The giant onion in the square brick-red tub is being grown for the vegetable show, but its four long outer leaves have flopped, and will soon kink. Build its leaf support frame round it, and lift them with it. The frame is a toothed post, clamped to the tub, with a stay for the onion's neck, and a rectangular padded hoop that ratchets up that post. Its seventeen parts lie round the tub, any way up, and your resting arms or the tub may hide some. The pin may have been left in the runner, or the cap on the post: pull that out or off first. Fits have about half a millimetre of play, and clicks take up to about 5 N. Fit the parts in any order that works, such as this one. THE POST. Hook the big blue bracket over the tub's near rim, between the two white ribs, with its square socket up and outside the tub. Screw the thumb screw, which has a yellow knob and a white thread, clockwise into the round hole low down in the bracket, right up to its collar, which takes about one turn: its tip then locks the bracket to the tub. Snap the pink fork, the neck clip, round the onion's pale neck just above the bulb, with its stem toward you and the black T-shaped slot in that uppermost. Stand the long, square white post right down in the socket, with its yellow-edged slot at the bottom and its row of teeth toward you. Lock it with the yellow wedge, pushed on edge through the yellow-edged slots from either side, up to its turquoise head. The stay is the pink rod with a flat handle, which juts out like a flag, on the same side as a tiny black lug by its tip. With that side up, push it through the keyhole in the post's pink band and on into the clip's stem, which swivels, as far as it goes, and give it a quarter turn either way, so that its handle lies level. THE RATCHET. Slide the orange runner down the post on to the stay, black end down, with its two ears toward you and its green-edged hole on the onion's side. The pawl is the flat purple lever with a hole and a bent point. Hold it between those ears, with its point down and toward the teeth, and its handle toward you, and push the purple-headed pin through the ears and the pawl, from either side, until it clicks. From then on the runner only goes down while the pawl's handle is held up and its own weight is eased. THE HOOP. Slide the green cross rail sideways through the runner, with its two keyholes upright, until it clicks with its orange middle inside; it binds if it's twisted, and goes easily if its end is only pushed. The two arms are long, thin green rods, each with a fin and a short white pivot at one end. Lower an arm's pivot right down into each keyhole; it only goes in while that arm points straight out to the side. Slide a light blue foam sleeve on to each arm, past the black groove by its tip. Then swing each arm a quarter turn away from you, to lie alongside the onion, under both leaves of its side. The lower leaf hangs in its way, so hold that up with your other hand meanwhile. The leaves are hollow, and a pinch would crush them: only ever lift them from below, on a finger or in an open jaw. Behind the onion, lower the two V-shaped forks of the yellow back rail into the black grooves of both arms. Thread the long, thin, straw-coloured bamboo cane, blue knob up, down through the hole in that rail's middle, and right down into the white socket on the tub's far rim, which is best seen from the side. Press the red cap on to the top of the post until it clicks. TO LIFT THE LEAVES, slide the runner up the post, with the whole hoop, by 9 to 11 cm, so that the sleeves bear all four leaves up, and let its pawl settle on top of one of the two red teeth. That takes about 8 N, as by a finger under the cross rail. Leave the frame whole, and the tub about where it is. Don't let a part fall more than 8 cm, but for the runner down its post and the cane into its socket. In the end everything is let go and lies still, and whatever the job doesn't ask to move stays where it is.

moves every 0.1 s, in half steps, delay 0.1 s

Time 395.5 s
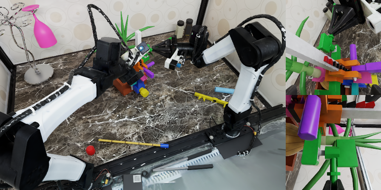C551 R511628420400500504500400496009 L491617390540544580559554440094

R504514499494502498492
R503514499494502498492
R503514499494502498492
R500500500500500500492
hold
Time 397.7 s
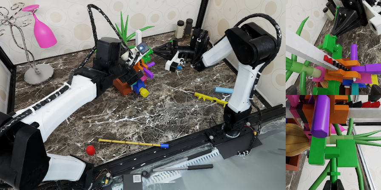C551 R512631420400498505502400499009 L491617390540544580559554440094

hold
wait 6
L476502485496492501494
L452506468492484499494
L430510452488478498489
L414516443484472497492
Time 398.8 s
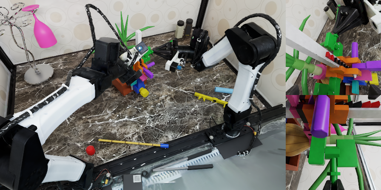C551 R512631420400498505502400499009 L486615386536544582563554444084

R500496500 L416526443480472497500
L415538445476470496493
L413546444473470497493
L412550444473470497500
L412550444473470497492
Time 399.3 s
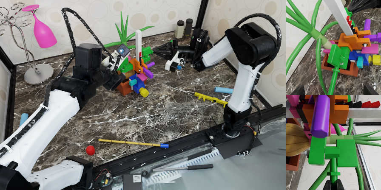C551 R512631420400498505502400499009 L471616378524549584573549451075

L413552446474470495492
L429550454476476496500
L434552458476478496493
L438552459477480494493
L432554459477480492489
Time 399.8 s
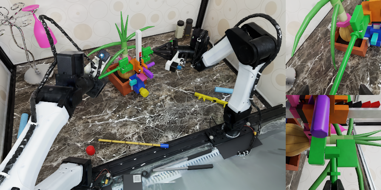C551 R512631420400498505502400499009 L454620372508556582581544462061

L433554462478482490492
L440554464480484491500
L448554467482488492500
L448554467482488490500
L444550468485488488500
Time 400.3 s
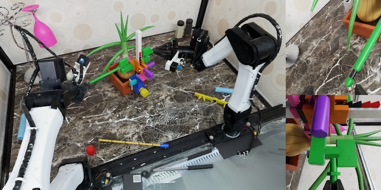C551 R512630420400498505502400499009 L438627367497563578589538474054

L441550469486486487500
L440554471486486485500
L446556473487488483500
L447558475489488482500
L446554479491488482500
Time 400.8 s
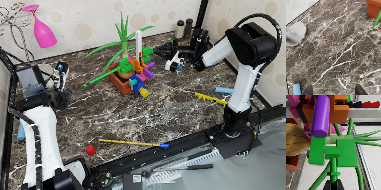C551 R512630420400498505502400499009 L422634362488568573595530487054

L443552482494486481500
L465536490498494487500
L465536492500492487500
L458536492500490487500
L440546490500482483500
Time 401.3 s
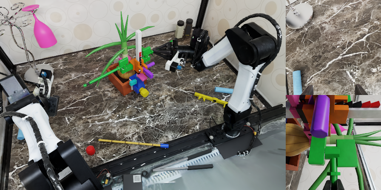C551 R512630420400498505502400499009 L410641359485571569597522499054

L458540492500488487500
L461538495500490487500
L455538495503486486500
L437548493501480484500
L457534496503486486500
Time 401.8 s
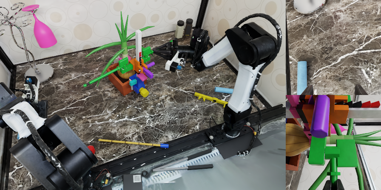C551 R512630420400498505502400499009 L397650357481574565598515512054

L458530498505486487500
L451528500505482487500
L437538499503478484500
L453524501505484487500
L454514503506484489500
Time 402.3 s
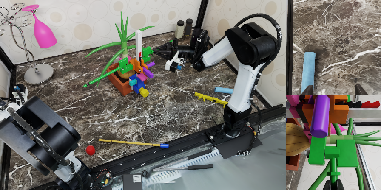C551 R512630420400498505502400499009 L386659355479577561597508523054

L459510503507484492500
L459514503505484491500
L466518501506486489500
L476512502505490491500
L478508501505490493500
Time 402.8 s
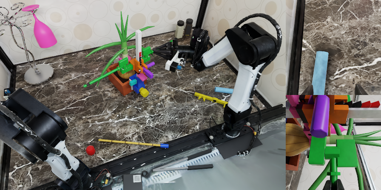C551 R512630420400498505502400499009 L379662355476577560595505531054

L482506502505492493500
L483506500503492492500
L484508499503492492500
L484510499503492492500
L484512497503492492500
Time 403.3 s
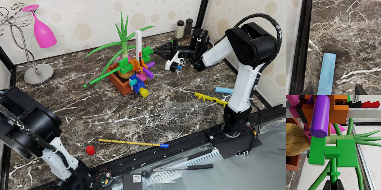C551 R512630420400498505502400499009 L375664355475576559594503535054

L488510498503494492500
L494506500503496492500
L497502501502496494500
L500500500502498494500
L500502500502498494500
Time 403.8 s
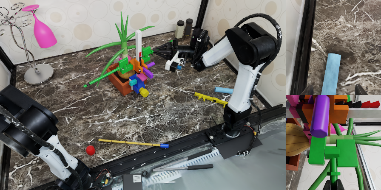C551 R512630420400498505502400499009 L374664355474576559593503537054

L502502501502498494500
L503502499502498494500
L504504499
L504502499
L504502499
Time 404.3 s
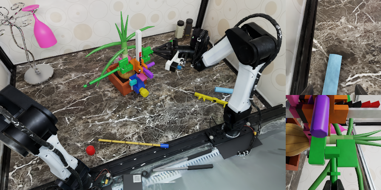C551 R512630420400498505502400499009 L374664355475576560593501538054

L504502499
L504502499
hold
hold
L498518512499498496500
L491534525
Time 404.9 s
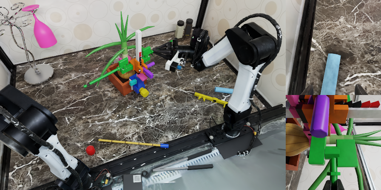C551 R512630420400498505502400499009 L374665355476577560592499538054

L491532525
L486526529502498501500
L481514531504498506500
L479516531504498508500
L482516528503500510500
